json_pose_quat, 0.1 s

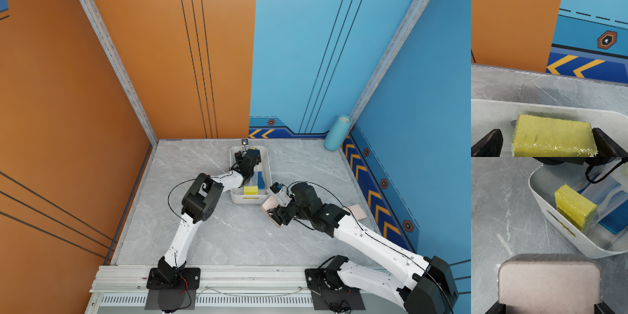R 225 -80 152, 41 61 -68, 76 -64 -11, 59. L 563 2 107, 95 -6 -31, 0 -98 19, 80. Camera -113 56 881, 64 1 -77, 1 -100 -1
{"right": {"position": [0.225, -0.080, 0.152], "rotation": [0.214, -0.841, -0.366, -0.336], "gripper": 0.059}, "left": {"position": [0.563, 0.002, 0.107], "rotation": [0.078, 0.808, 0.059, 0.581], "gripper": 0.080}}

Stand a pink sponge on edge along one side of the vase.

{"right": {"position": [0.255, -0.047, 0.202], "rotation": [0.293, -0.766, -0.411, -0.399], "gripper": 0.055}, "left": {"position": [0.548, 0.011, 0.139], "rotation": [0.096, 0.824, 0.045, 0.556]}}
